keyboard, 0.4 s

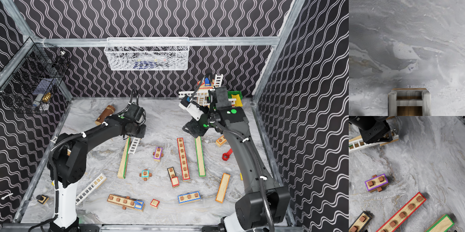R 54 634 461, -56 72 42, 59 -2 81, 70. L -192 852 564, 10 89 44, 98 0 -21, 31. Camera 914, -1 79 62, 100 1 0

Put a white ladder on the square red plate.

R> x1 L> a41 r8 s25 q10 x31
